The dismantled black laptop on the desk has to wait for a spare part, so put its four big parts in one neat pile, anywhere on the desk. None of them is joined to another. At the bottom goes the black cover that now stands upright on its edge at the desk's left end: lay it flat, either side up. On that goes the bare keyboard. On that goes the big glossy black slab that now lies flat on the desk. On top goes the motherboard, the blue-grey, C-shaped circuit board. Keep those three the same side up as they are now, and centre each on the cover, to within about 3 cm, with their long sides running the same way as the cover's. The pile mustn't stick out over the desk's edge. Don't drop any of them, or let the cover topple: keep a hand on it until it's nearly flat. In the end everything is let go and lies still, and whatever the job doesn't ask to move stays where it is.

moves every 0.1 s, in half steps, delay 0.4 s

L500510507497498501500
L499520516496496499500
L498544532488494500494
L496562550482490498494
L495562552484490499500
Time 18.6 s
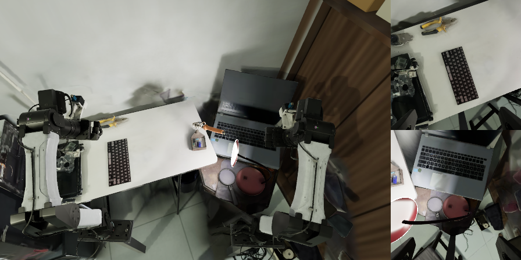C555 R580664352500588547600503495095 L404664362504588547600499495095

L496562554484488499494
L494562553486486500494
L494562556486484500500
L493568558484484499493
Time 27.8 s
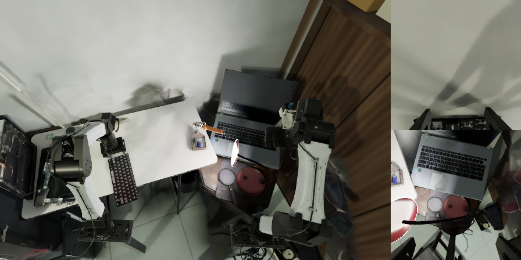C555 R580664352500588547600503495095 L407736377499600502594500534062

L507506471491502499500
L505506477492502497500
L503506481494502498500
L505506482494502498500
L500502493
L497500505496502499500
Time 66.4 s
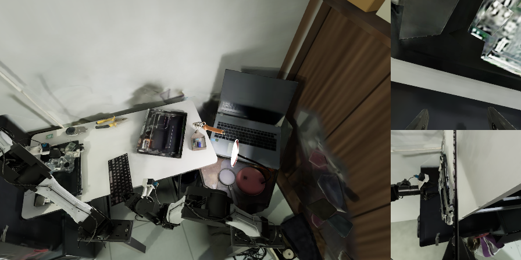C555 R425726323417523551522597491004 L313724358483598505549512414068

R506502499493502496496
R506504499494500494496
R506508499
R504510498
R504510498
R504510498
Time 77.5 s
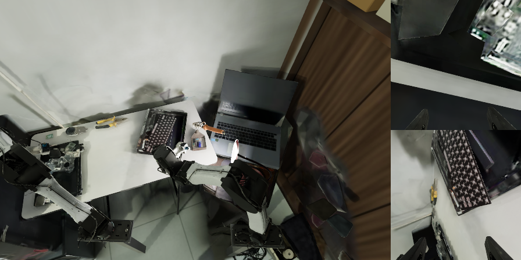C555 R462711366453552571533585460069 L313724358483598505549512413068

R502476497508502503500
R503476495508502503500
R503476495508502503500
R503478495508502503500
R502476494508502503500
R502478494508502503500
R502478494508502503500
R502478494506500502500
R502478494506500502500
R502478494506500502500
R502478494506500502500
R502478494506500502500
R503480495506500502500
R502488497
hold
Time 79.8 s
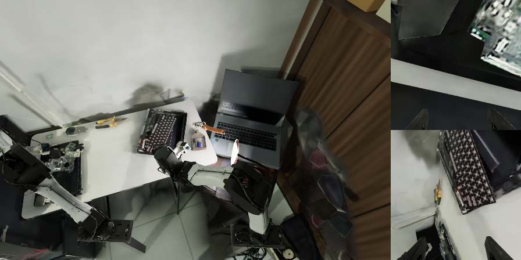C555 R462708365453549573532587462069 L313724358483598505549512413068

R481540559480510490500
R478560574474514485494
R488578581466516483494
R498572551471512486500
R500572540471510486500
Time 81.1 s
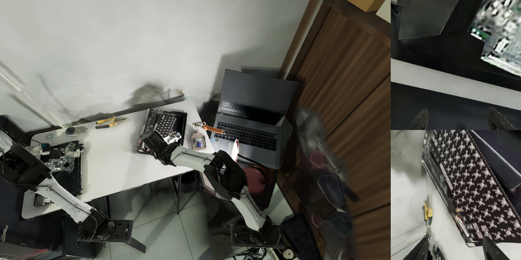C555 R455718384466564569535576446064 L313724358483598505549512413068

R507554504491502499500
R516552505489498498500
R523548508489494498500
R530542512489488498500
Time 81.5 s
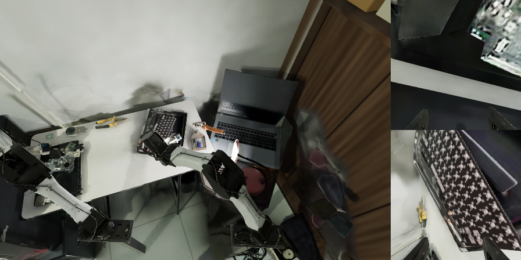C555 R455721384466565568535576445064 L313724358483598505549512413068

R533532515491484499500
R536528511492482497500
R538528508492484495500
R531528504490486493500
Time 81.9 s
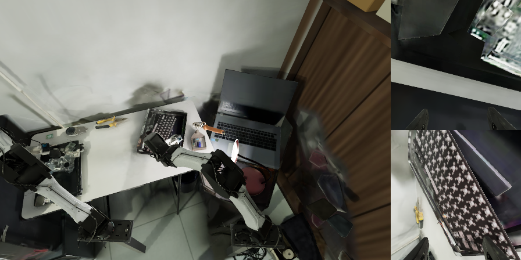C555 R456724384465566567536575445063 L313724358483598505549512413068

R531528501490486493500
R532528499490486493500
R533528500490488493500
R531528501490490493500
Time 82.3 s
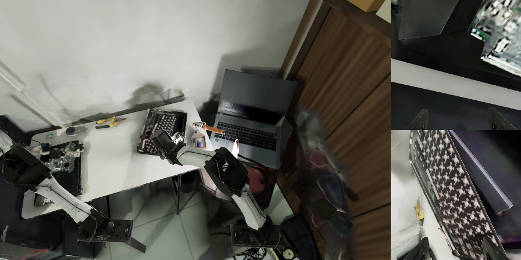C555 R459724387459565564539576448063 L313724358483598505549512413068

R527528499490490493500
R524528496490494493500
R522528495490496493500
R519528496490498493500
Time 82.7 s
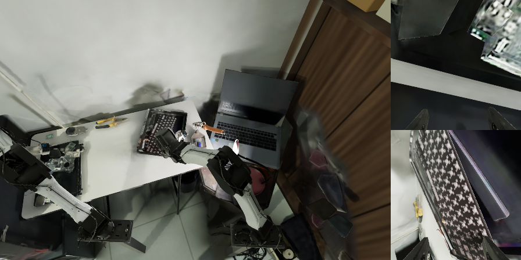C555 R462724388455565562542576450063 L313724358483598505549512413068

R521528497490498493500
R521528497490498493500
R519528496490500493500
R519528496490500493500
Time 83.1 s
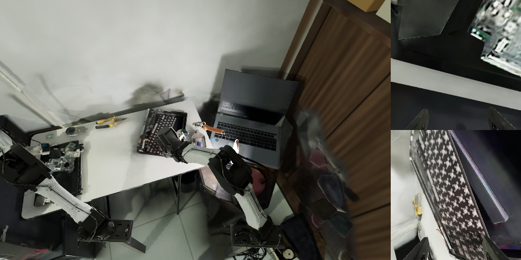C555 R462724388454564561543576451063 L313724358483598505549512413068

R521528497489500495500
R521528497489500495500
R519528496489500495500
R521528497490500493500
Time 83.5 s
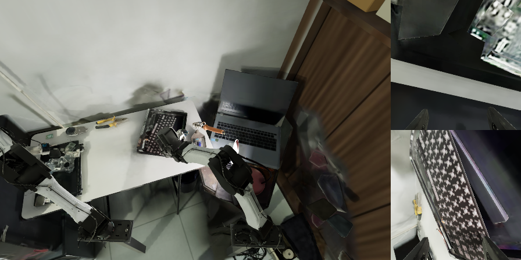C555 R462724388454564561543576452063 L313724358483598505549512413068

R521528497490500493500
R521528497490500493500
R521528497490500493500
R521528497489500495500
R519528496490500493500
R518526495490502493500
R516526494491502492500
R516526494491502492500
R516526494491502492500
R516526494491502492500
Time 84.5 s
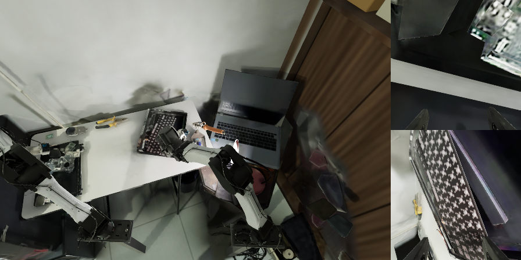C555 R463724388453565560543576451063 L313724358483598505549512413068

R516526494491502492500
R513524494492502495500
R513522494492502495500
R513522494492502495500
R513522494493502493500
R512522493494502494500
R510522495494502494500
R510522495494502494500
R510522495494502494500
R510522495494502494500
R510522495494502494500
R510522495494502494500
R510522495494502494500
R508514495495502497500
R507508497
R503490502498502499495
R499470504502502504495
R493450510506502509500
R485426516511502512500
R472400525518500519500
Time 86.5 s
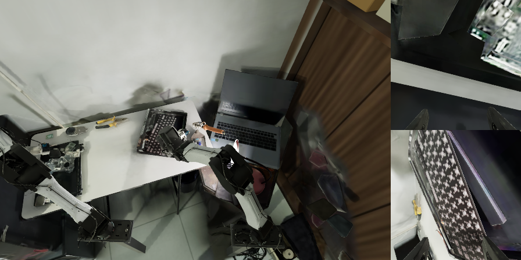C555 R463724388454566559543575450061 L313724358483598505549512413068

R464380529522500524500
R436376532525498528495
R435376534526498529495
R414380532526498529500
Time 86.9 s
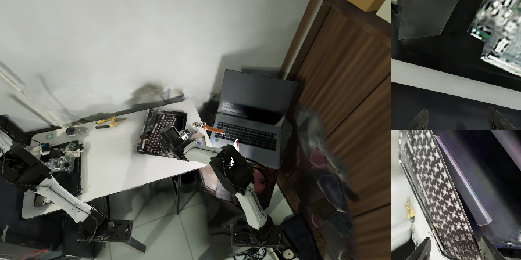C555 R466726387458571556547570446058 L313724358483598505549512413068

R400410525521496526500
R377430520518494524500
R391450510516494520500
R392460504514494519493
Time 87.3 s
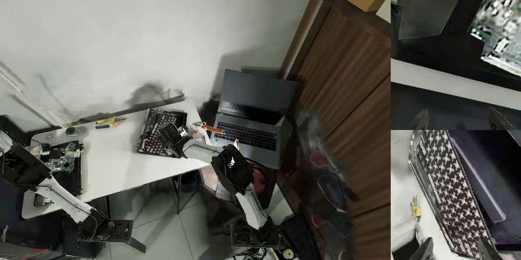C555 R463719390456568559544574449054 L313724358483598505549512413068

R392456508514496519493
R402444515515498521500
R400446511515496521500
R403456506513496520500
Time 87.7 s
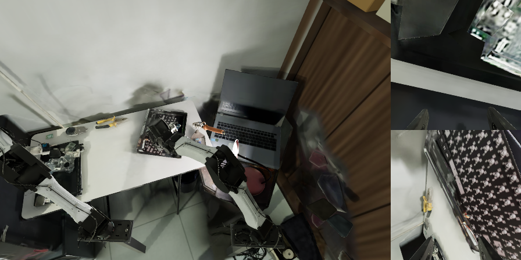C555 R451717391453566559545575451051 L313724358483598505549512413068

R411464509513496520500
R427478502511498517500
R448486499509498515500
R455482504510498518500
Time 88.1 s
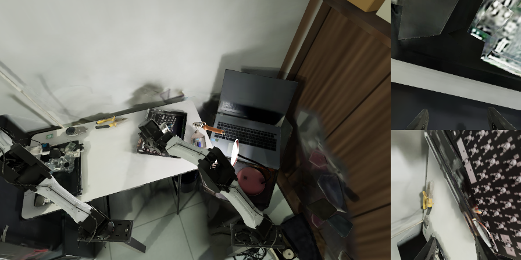C555 R441717393452565559544576453047 L313724358483598505549512413068

R455478507511498519500
R454480508511498519500
R457476508511498519500
R461464508513498520500
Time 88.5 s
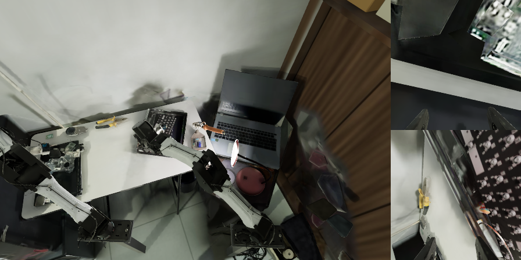C555 R437723393453567557546574451047 L313724358483598505549512413068

R470452509514498523500
R480454509515498521500
R488454507513498520500
R496452502511498517500
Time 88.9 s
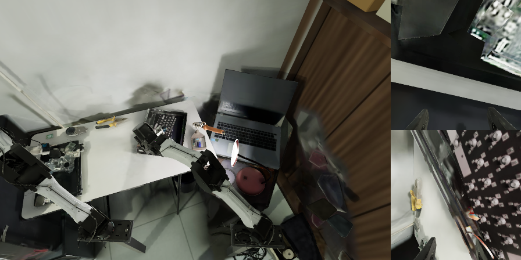C555 R437726393454568557547573450047 L313724358483598505549512413068

R501452506509498515500
R503456507507496514500
R499456509507496514500
R497456508510496514500
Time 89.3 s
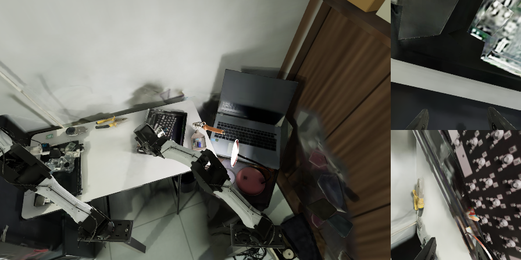C555 R438726392452566558545575452047 L313724358483598505549512413068

R497458508510496514500
R497458508510496514500
R496458509508496513500
R492458509508496513500
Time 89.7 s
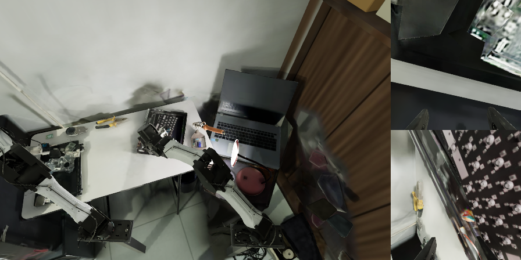C555 R441726392452566558545575451046 L313724358483598505549512413068

R487458508510496511500
R486458507510496511500
R484458506511496512500
R484458506511496512500
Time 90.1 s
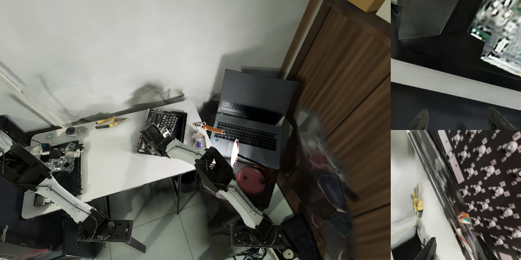C555 R444726392452566558544575451046 L313724358483598505549512413068

R484458506510496511500
R483458508510496511500
R481458507510496511500
R481458507510496511500
R481458507510496511500
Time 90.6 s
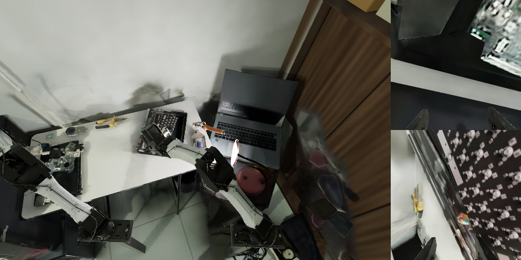C555 R444726392452566558544575451046 L313724358483598505549512413068

R481458507510496511500
R481458507510496511500
R481458507510496511500
R483460508510496511500
R483460508508498513500
R484460506508498513500
R484460506508498513500
R484460506508498513500
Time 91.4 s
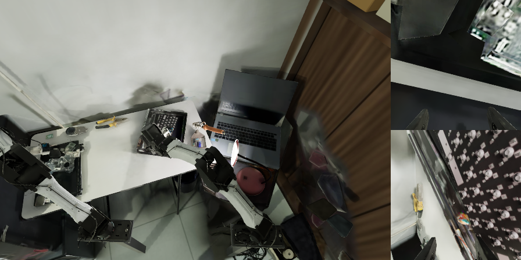C555 R444726392452566557545575452046 L313724358483598505549512413068

R484460506508498513500
R484460506508500513500
R484460506508500513500
R484462506507500512500
R484462506507500512500
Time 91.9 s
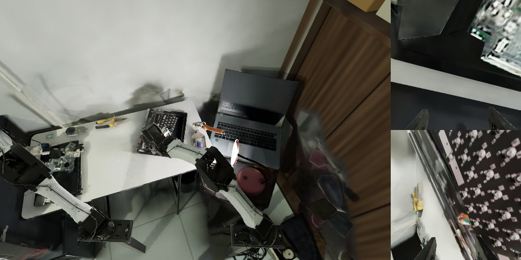C555 R444725392451566557545575452046 L313724358483599505549512413068

R484460506507500512500
R484460506507500512500
R484462506507500512500
R486448503507500512500 L498508499
R487434501507500512500 L497516498499502502500
R495408490510498511500 L497530498
R501384479510498514500 L498544496498504503500
R499394480510498514500 L495536497
R505422460513496513508 L493530500
R511460440512496510508 L489522502
R513484432511494509505 L493522500
R501474429517494514506 L501526498498502499500
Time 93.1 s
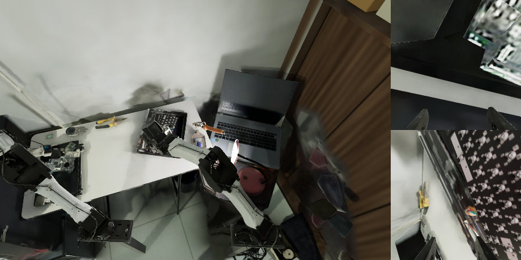C555 R446715391450564559543577453046 L314729357484599504548512413068

R494456432525494521505 L504526498496502495500
R498452430528494523500 L508526498496502495500
R498448430529494526505 L514524500495504492500
R500450431529494526505 L518516502495504490500
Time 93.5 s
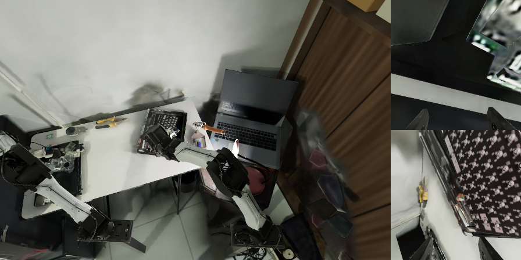C555 R452717380449565556546576454057 L313731358482598505547513413068

R502452432529496526500 L523514501494504487500
R503452430529496526506 L531514504495506485500
R503454430526496526506 L537510505497506483500
R504454428526496526500 L542506506498506482500
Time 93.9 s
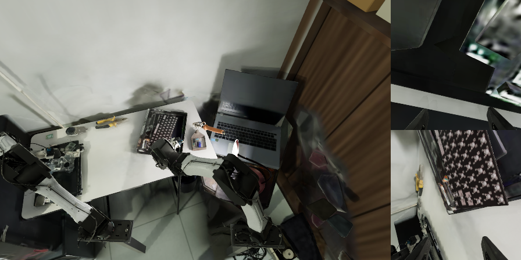C555 R457718366445560558546580461063 L313733357484599504547511413068

R502456427526496526505 L558506507498508477500
R500458426526496526505 L571510508498510475500
R497460431526496526500 L581510508499510473500
R485462431525496528506 L595512505500510471500
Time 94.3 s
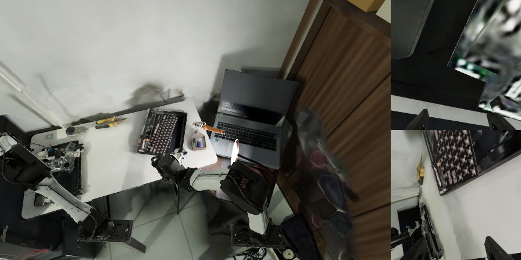C555 R462719351439553559544585470070 L315734357487599502547508412068

R475464429524498530506 L606510502500510467500
R471464435522498529500 L604506501502508468500
R458474439522498529505 L599500505502508471500
R453488443521500526505 L597496501503506473500
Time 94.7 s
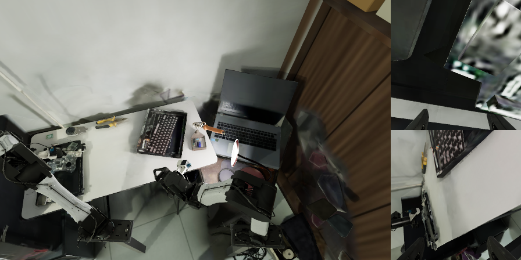C555 R464721339435547560543588478076 L318735358490599501544506410068

R450500441518500524500 L595496500503506473500
R445500438518500524505 L595496500504506476500
R439494443517500528505 L594494499503508478500
R436488448517500528500 L592494498503508481500
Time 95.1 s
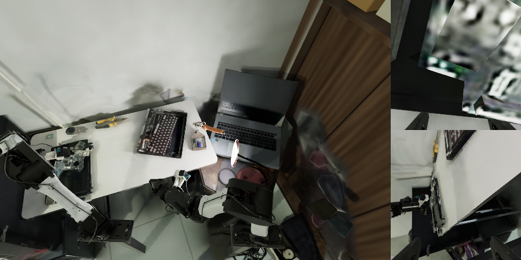C555 R459720328429536561536592488083 L328736358498600501540502408068

R435496467515502529500 L598494497503510481500
R439504484512502525500 L604496494503512481500
R452508500507504522500 L610496493503512481500
R468506505505502518500 L608496492504514483500
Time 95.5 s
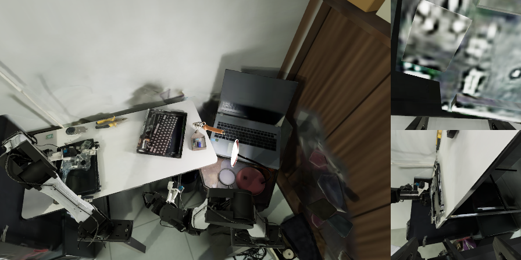C555 R450727317425528560532595497088 L339736357503600501536500407068

R479494503502502516500 L587496495504510483500
R486486500503502514500 L578496494503508485500
R488486497501500513500 L570496495503508485500
R491488496502500511500 L569496493502508487500
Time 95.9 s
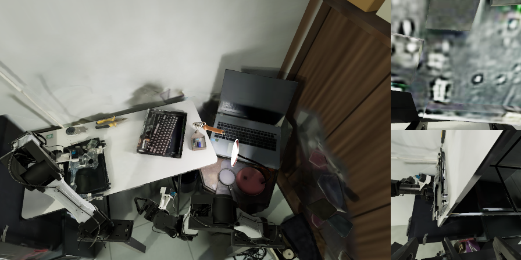C555 R444731317424523561529596500088 L349736356505600501530500405068

R492490497501502510500 L567496493500506486500
R492492497501502510500 L559496493500506486500
R492492497501502510500 L555496493500504486500
R492492497501502510500 L554496490502504487500
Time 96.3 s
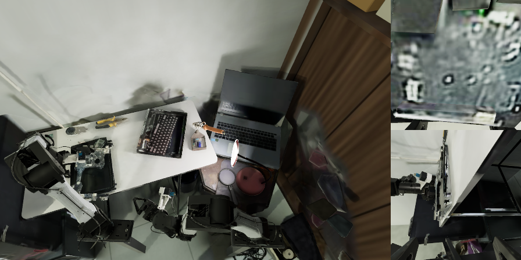C555 R443730317424521561527596501088 L357736355507600502526500403068

R492492497501502510500 L556496491500504486500
R492492497501502510500 L553496492500504486500
R491492499501502510500 L550496492500504486500
R496494499500502507500 L550496490500504486500
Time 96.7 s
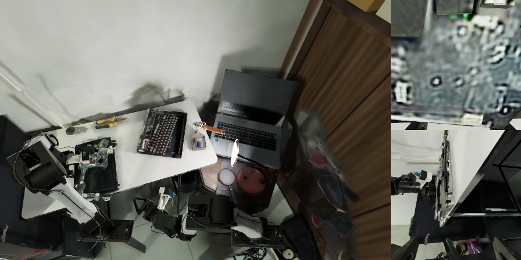C555 R443730317424521561527596501088 L360736355507600502524500403068

R497496498 L547496490499504487500
R497496498 L542496491499502487500
R497496498 L537496491499502487500
R498496496 L534496491499502487500
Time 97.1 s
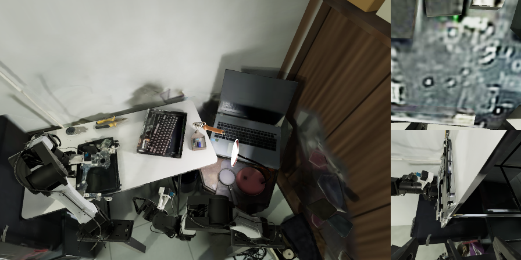C555 R443730317424519562525597501088 L362736355508600503523501403068

R498496496 L534496491499502487500
R498496496 L534496491499502487500
R498496496 L534496491499502487500
R498496496 L534496491499502487500
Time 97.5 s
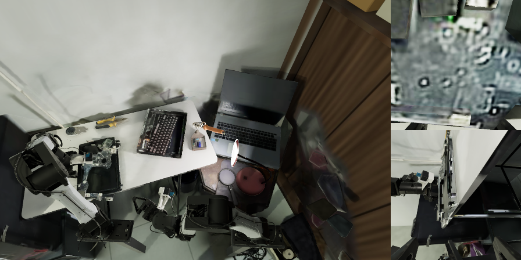C555 R443729317424519562525597501088 L363736355508600503522501403068

R498498496 L534496491499502487500
R498498496 L529496493498500489500
R498498496 L519496493498500492500
R498500496 L510496495
R498500496 L506496494
R498500496 L506498494
R498500496 L505498496
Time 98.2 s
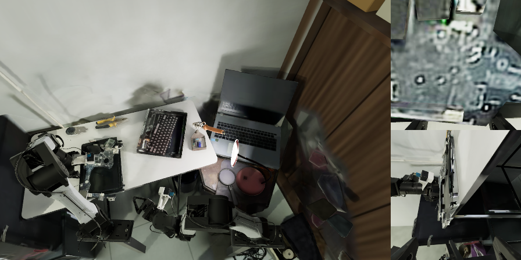C555 R443729317424518562524597501088 L367736355512599503521500402068

R498500496 L503496495
R498500496 L503496495
R498502496 L503496495
L503496495
L503496495
L503496495
L502498497
hold
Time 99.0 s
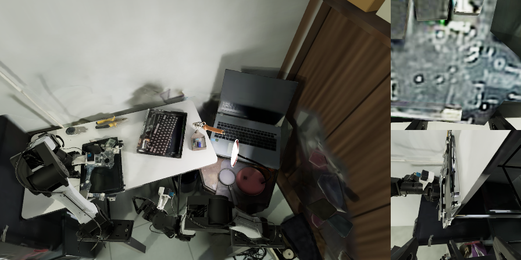C555 R442729317424518562523597501088 L367736355513599502521500402068

hold
hold
L503498499
L507498500
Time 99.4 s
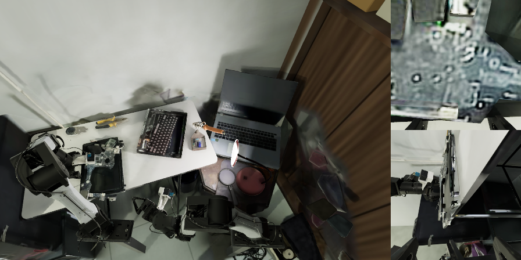C555 R442729317424518562523597501088 L368736354514599502521499402068

L521500501
L533500505
L539500506
L538502508
L514498507
L491494506502496504500
